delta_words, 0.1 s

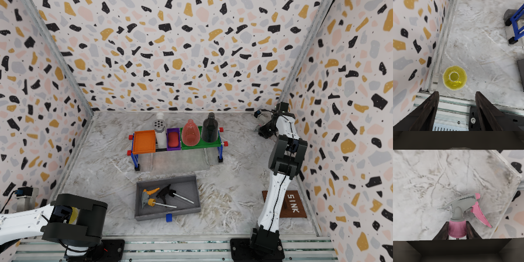R 379 826 686, -12 90 43, 80 -16 57, 30. L -522 712 217, -9 76 64, 99 -2 16, 60. Camera 873, 1 77 64, 100 -1 0

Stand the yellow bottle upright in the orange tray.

R left 22 up 45 near 5 tipaway 6 ccw 6 tipright 1 close 30 L left 9 down 11 away 9 ccw 2 tipleft 1 open 1
